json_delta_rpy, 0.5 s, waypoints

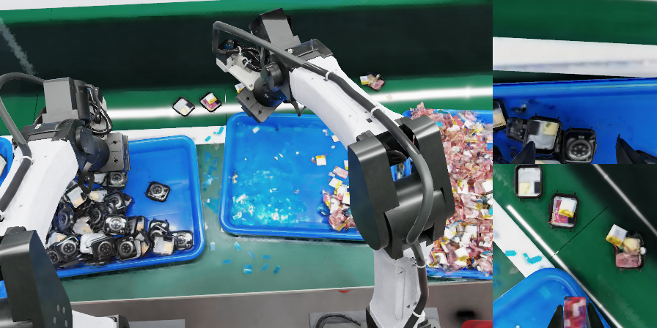R 439 -18 78, 27 35 -90, 74 -67 -4, 16. L 343 253 69, 33 2 -94, 5 -100 0, 60. Camera 1 -5 828, 39 0 -92, -4 -100 -2

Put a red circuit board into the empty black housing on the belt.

{"right": {"position": {"x": 39.3, "y": 122.1, "z": -1.0}, "rotation": {"roll": 3.2, "pitch": 1.5, "yaw": 2.8}, "grip": 0.01}, "left": {"grip": 0.66}}
